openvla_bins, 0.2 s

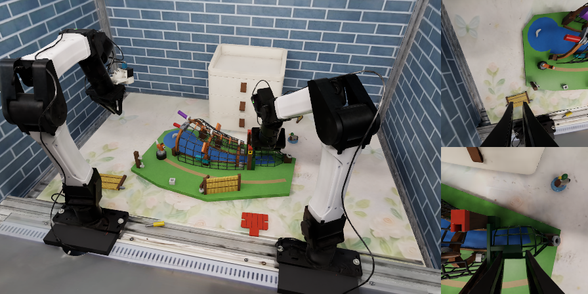R 148 5 1008, 3 41 91, 100 2 -4, 33. L -325 -114 950, 12 62 77, 89 27 -36, 16. Camera 704, 0 -79 -62

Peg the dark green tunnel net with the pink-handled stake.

129 124 116 124 129 128 108 128 128 128 128 128 128 42
